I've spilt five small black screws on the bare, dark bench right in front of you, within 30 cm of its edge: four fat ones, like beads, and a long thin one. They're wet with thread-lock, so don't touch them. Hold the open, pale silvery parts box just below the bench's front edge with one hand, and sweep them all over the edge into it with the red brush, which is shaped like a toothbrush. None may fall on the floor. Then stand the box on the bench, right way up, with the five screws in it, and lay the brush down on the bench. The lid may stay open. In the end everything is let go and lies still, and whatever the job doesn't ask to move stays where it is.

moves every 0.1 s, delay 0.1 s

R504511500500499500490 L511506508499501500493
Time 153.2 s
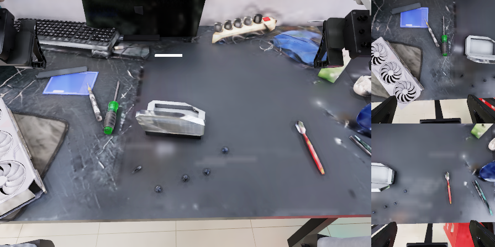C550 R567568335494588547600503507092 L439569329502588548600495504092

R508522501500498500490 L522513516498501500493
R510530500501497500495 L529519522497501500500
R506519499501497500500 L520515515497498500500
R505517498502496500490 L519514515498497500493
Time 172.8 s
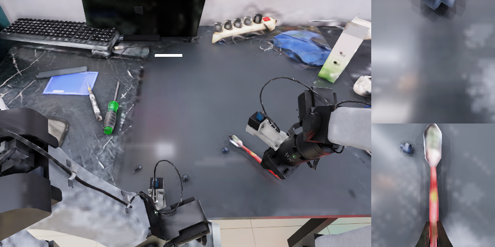C550 R552640331469591526568503573010 L494660293499593536600499507033

R500496502
R500498501
hold
hold
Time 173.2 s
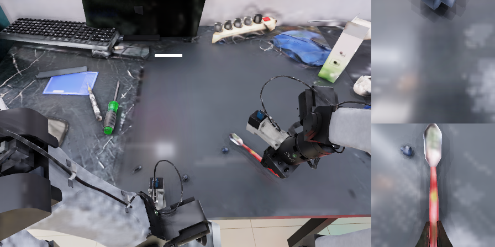C550 R552640331469591527569502573010 L494660293499593536600499507033

R495503497496498496500
R491506493492496492500
R484506483493495493500
R481503478496495496500
R486501481498498498500
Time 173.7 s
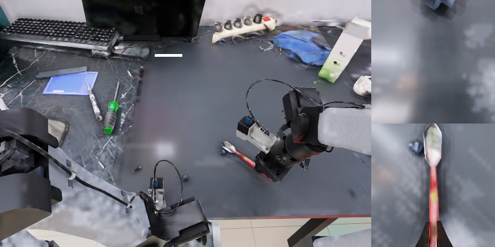C550 R547641327472594521564502577010 L494660293499593536600499507033

R485502474497494500500
R482503469496489500500
R485503473496490501500
R484502472496488501500
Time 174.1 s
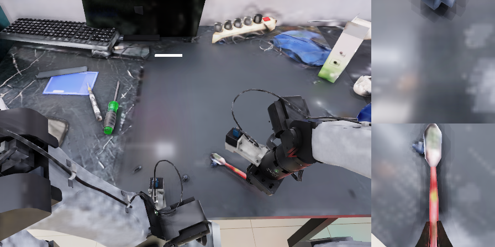C550 R540641318471594516556503583010 L494660293499593536600499507033

R482503466495485502500
R485503470496486502500
R486503468496485502500
R485503463495483502500
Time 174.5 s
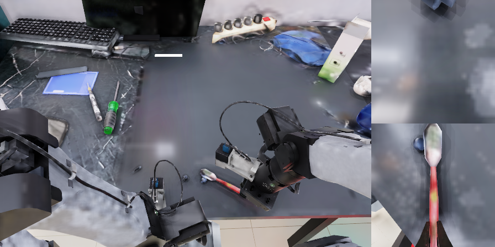C550 R536641311470595511546505589010 L494660293499593536600499507033

R487502468496485502500
R489502469496485503500
R489502466495484502500
R489502461495485502500
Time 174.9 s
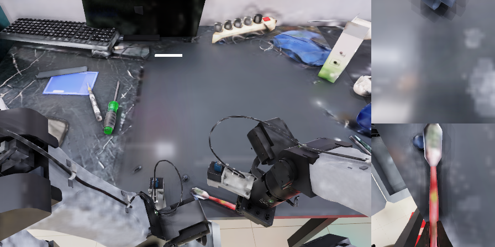C550 R532642300468595502529508595010 L494660293499593536600499507033

R490502461496489502500
R495481478497494502500
R499460496496499501500
R496462524500497502500
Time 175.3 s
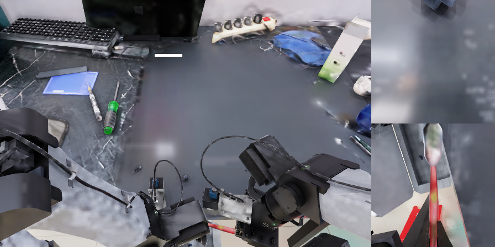C550 R533638289470595492519514597010 L494660293499593536600499507033

R490473545505494504500
R494489542503491502500
R494493542503489502500
R494491545505488503500
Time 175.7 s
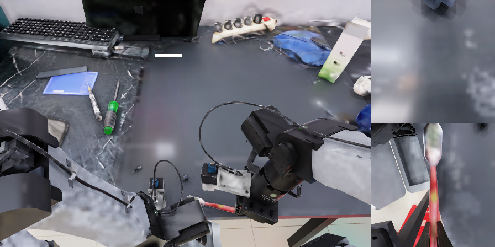C550 R531633300470595494517512598010 L494660293499593536600499507033

R493491545505488504500
R494492546505487504500
R494493547505487503500
R494493546505488503500
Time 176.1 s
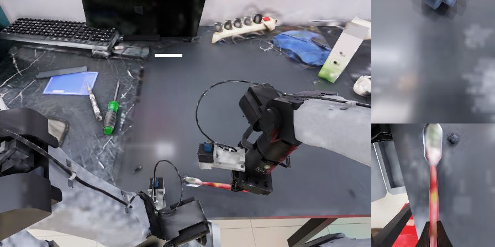C550 R530632315470595494506509599010 L494660293499593536600499507033

R494493546505488503500
R494494548504489503500
R495494546504489503500
R496501541503490503500
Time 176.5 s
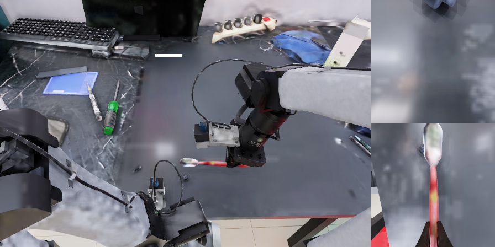C550 R528631330470595495496504600010 L494660293499593536600499507033

R496507535502491503500
R497510529501493503500
R497507524502495503500
R498505512502497503500
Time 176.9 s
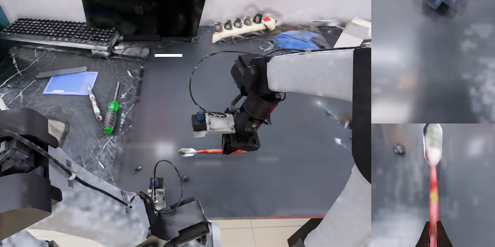C550 R527634337470595493490504599010 L494660293499593536600499507033

R499504503501498503500
R500506496500498503500
R501507491
R501506490
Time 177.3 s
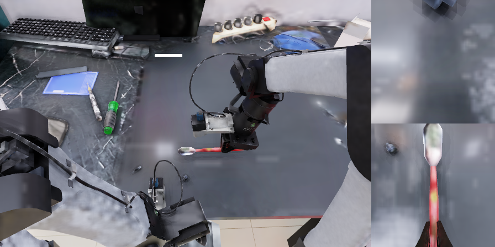C550 R527636338470595495488502599010 L494660293499593536600499507033

R500503493
R499502494
R499502493
R499500494
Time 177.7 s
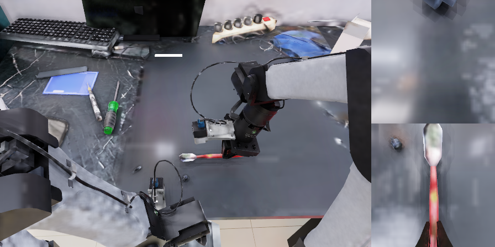C550 R528638335470595494488502599010 L494660293499593536600499507033

R499499497
R498498500
R498498500
R498498500
R499498500
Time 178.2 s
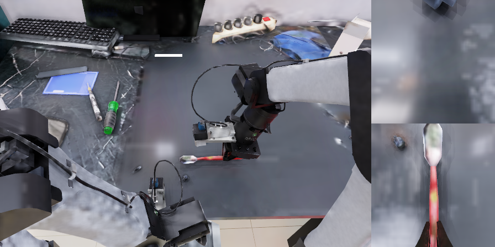C550 R528638335470595494488502599010 L494660293499593536600499507033

R499498499
hold
hold
hold
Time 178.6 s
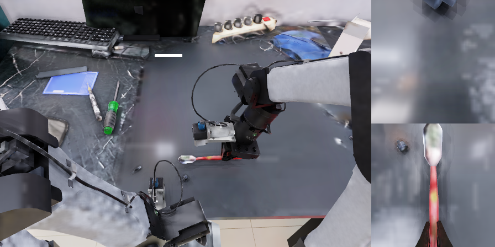C550 R527638334468594494487502599010 L494660293499593536600499507033

hold
hold
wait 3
R500506492500499496500
R500511483500498493500
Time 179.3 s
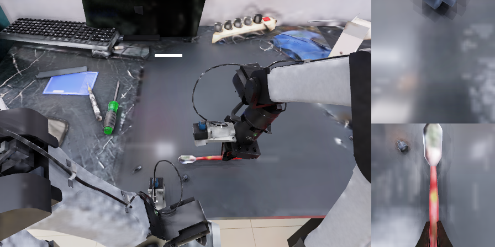C550 R527638334468594494487502599010 L494660293499593536600499507033

R502510471500499493500
R503507464500500495500
R504503461498501496500
R504502462496501497500
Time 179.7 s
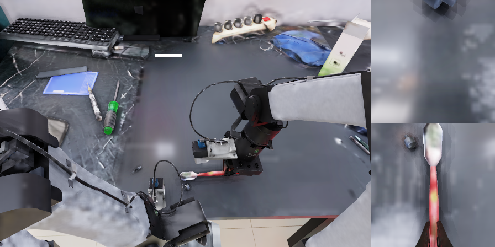C550 R528641324471595493485503599010 L494660293499593536600499507033

R503503462495501496500
R503503461494501496500
R503503463494501496500
R504502466494502497500
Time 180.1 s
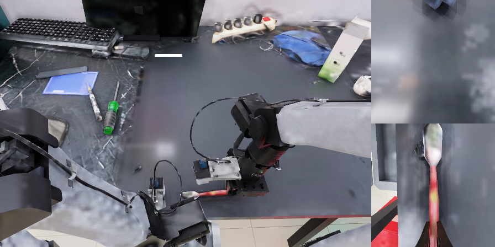C550 R529641312472595489484506599010 L494660293499593536600499507033

R504502467495502497500
R503502466496502498500
R501488481497501498500
R500473495497501498500
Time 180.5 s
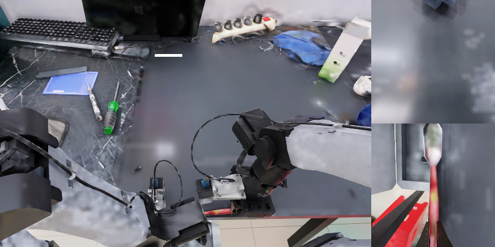C550 R530641301474595486485510598010 L493660293499593536600499507033

R497467508
R491473531505497501500
R490485542506493501500
R491493545504489500500
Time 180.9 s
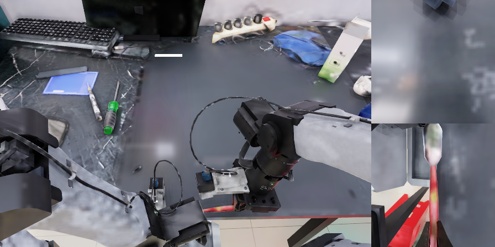C550 R530633303474595484484512598010 L493660293499593536600499507033

R492496546504486500500 L499501499
R491495550506485501500 L497501498
R491496550506485501500 L495502497
R490497550506485501500 L496501497
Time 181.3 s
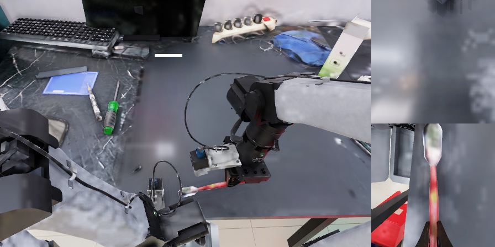C550 R526631318475595484471509595010 L492661292497593535600500507033

R490497550506484501500 L498500498
R490498549506484500500 L499499499
R480499540504484500500 L500497500
R471500529502483499500 L500496502502500497490
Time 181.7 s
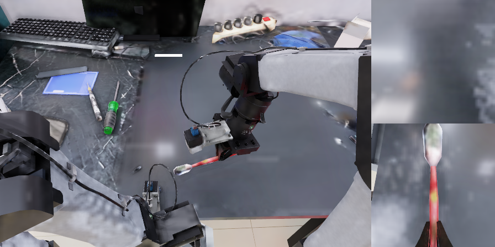C550 R522630333474596486458502591010 L489662291496594535600502507033

R466501522501483498500 L501495503502500497490
R460501519501483498500 L499495504
R459502518501483498500 L499495505
R458503518501484498500 L498495505
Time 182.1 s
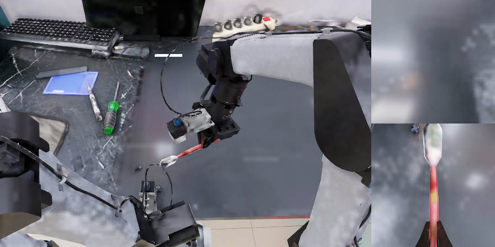C550 R510629340476596483443501582010 L488661292497593535600501507033

R461509517500485498500 L500495504
R466514515500488498500 L502496503
R472517512500490498500 L503497503
R480515508500492497500 L503497502
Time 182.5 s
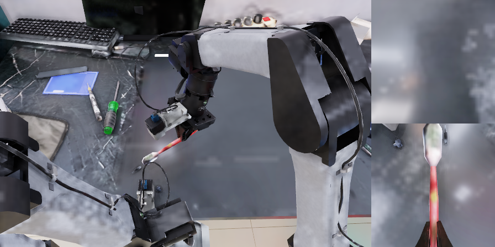C550 R499631344478596480433500575010 L487661292497593536600500507033

R491513502500494497500 L503497502
R499512497500496497500 L503497502
R503513494500498497500 L503497502
R505514491499498497500 L502498502
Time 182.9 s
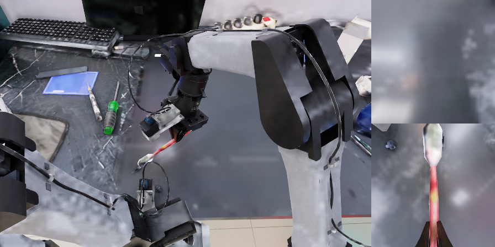C550 R497634344480596479430501571010 L488660292498593536600500507033

R506511492500498497500
R505507494
R505504495
R504502496
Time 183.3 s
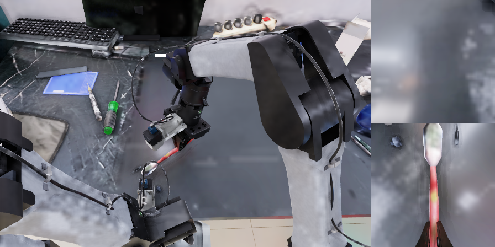C550 R499638341481595477430503571010 L488660293498593536600499507033

R503500498
hold
hold
R500499502
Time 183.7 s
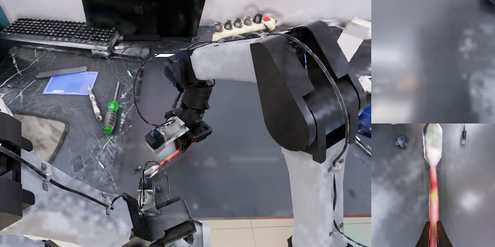C550 R499638340481595477429503571010 L488660293498593536600499507033

R500499502
R500499502
hold
hold
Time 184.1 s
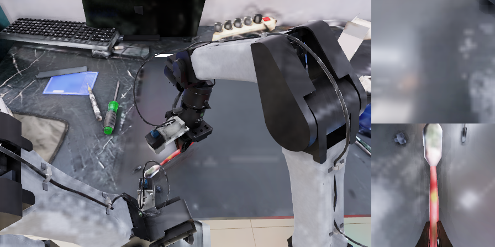C550 R500638341482596478429503571010 L488660293498593536600499507033

hold
R498499500
R498499500
hold
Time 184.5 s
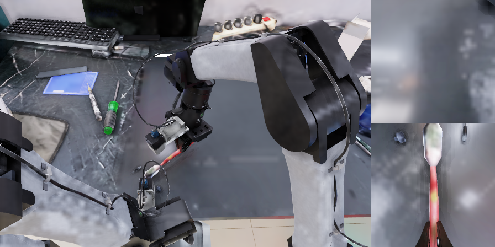C550 R500638341483596478429503570010 L488660293498593536600499507033

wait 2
R503505495
R506510489501498500500
R518511476499499500500
R526509468498501499500
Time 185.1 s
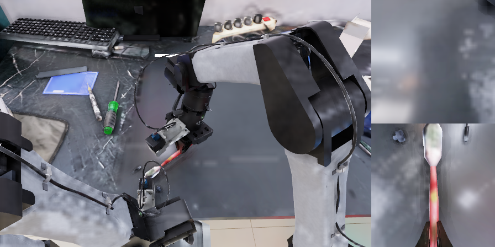C550 R500640339482596480428501570010 L488660293498593536600499507033

R524504473
R524502475499506499500
R527505473499509499500
R526505475497510499500
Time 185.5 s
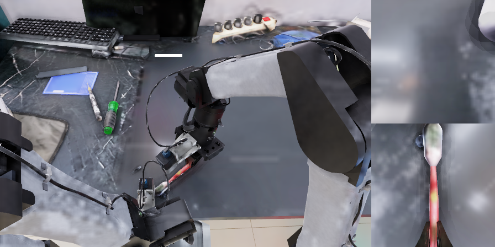C550 R508640328481596481429499570010 L488660293498593536600499507033

R526505474497513499500
R526506471497516499500
R521505475496513498500
R518505476497514499500
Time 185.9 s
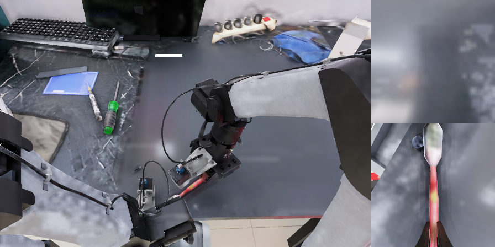C550 R515640320479596484436499577010 L488660293498593536600499507033

R519506474497516499500
R523506466496515499500
R522505466496513499500
R513486482496510499500
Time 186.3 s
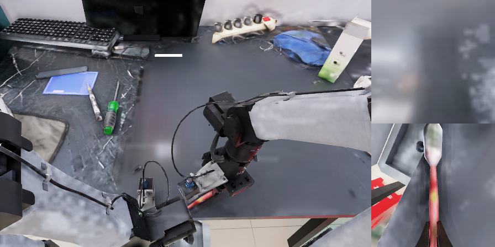C550 R521640310477596486444499583010 L488660293498593536600499507033

R504466497496507499500
R495469521498503500500
R488480542502500502500
R490495544500497500500
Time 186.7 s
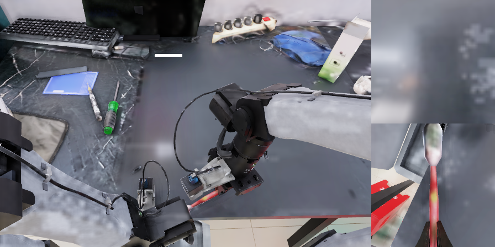C550 R520630314476596488447497585010 L488660293498593536600499507033

R496503529497496499500
R496502531497495499500
R495501535498495499500
R492501543499494500500
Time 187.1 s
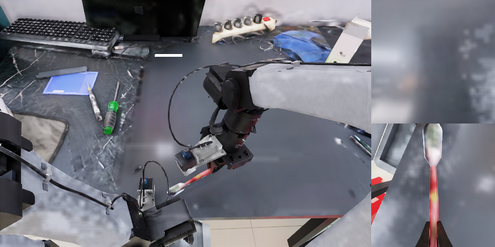C550 R517630326477596487442498582010 L488660293498593536600499507033

R496503532498495500500
R490504530498495500500
R483504529498495499500
R477504533498494500500
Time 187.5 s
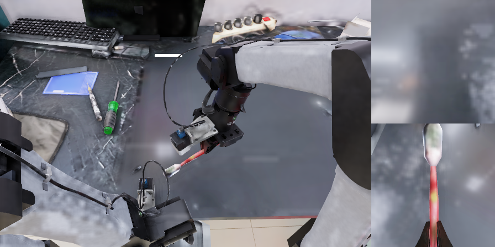C550 R513628337477597487438496578010 L488660293498593536600499507033

R471506528498494499500
R466507522498494499500
R463508519497494499500
R473508514497497499500
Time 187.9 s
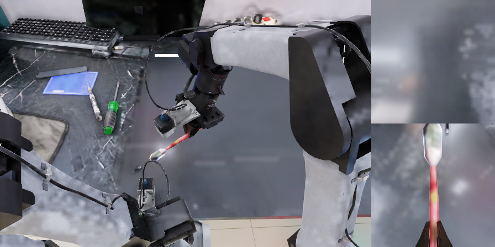C550 R503628345478597487433494574010 L488660293498593536600499507033

R473509515497498499500
R470509515497497499500
R463510519497497499500
R472512513497498499500
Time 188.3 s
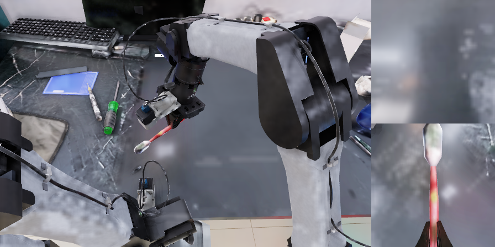C550 R492627351478597487428493569010 L488660293498593536600499507033

R475518513497499499500
R477521513496500498500
R476524513496500498500
R480525509496500498500
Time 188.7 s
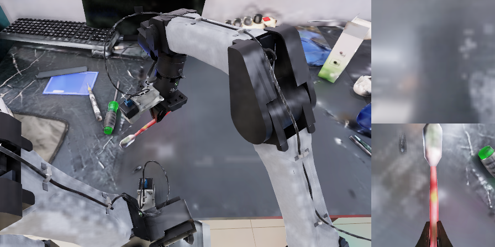C550 R483628356477597487426492566010 L488660293498593536600499507033

R493523501496501498500
R503521495496502498500
R509520491495502498500
R511518489495502498500
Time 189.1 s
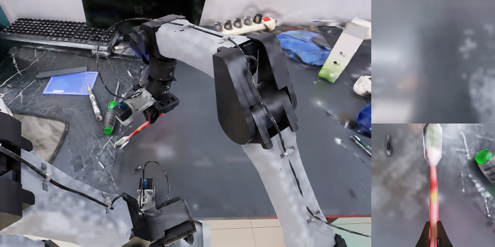C550 R480634357479597484424494565010 L488660293498593536600499507033

R510510492497502499500
R509505494
R508502495
R509503495
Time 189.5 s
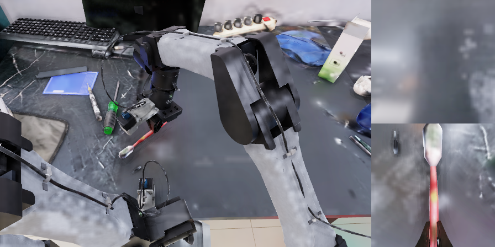C550 R481637354480597483424496565010 L488660293498593536600499507033

R507503496
R505502497
R504501499
R504501499
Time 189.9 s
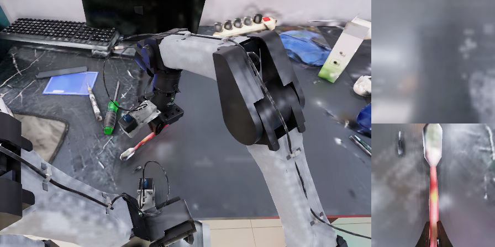C550 R482637353480597483424496565010 L488660293498593536600499507033

R504501499
R503501500
R502500501
hold
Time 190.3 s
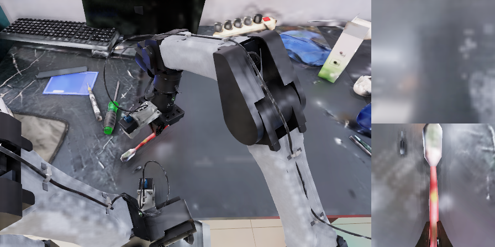C550 R483638353480597483425496566010 L488660293498593536600499507033

hold
hold
hold
hold
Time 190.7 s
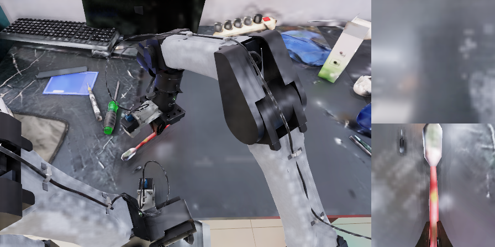C550 R483638353480596482425496566010 L488660293498593536600499507033

R502507492501498499490
R503514485501495499491
R514512476500496498491
R524508473500497498491
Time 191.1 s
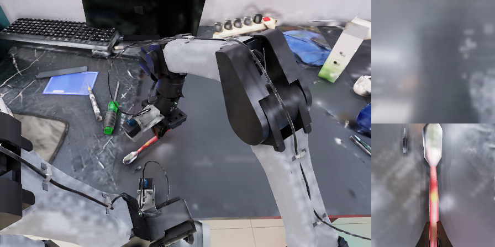C550 R485640351479596483425496566009 L488660293498593536600499507033

R521502479501497498491
R522501480501499498491
R527503479501501498491
R524503483
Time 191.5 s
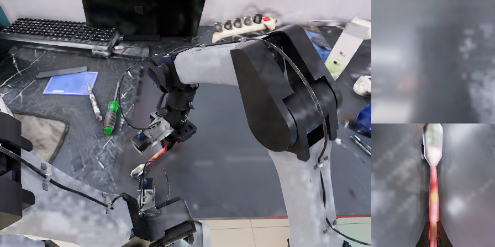C550 R491641342479596482425496565009 L488660293498593536600499507033

R525502483500502498491
R526504479500503498491
R523504481499502497491
R523503481500504497491
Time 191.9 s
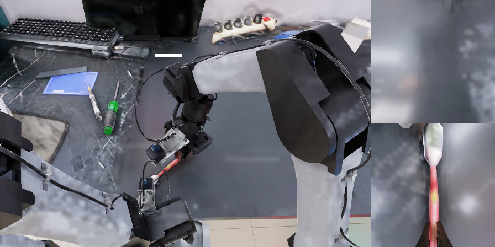C550 R501641334480596482427498568009 L488660293498593536600499507033

R525504478500506497491
R523504481499505497491
R523504481499507497491
R525506477499509497491
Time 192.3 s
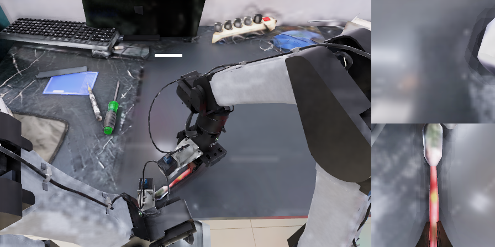C550 R507641328479596482430498571009 L488660293498593536600499507033

R522505479498508497491
R520504479499510497491
R520505477499513497491
R523505471498516496491
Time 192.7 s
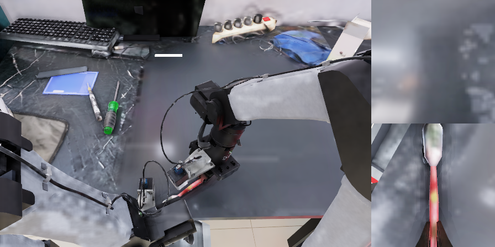C550 R514641320478596484437498578009 L488660293498593536600499507033

R521505471497518496491
R520505472498515496491
R519505472498511497491
R513505482499507497491
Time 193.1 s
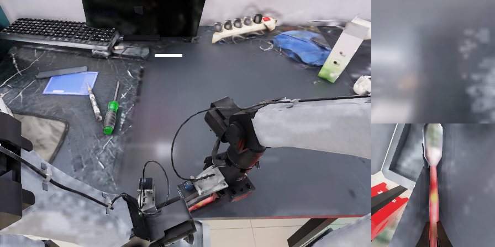C550 R521641308476596486451500587009 L488660293498593536600499507033

R505483497499504497491
R499461508499502497491
R496464513
R493479518505500500491
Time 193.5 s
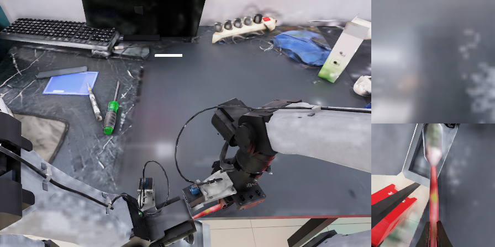C550 R522633307476596486454501589009 L488660293498593536600499507033

R499495508
R501499505
R501499505
R500499505
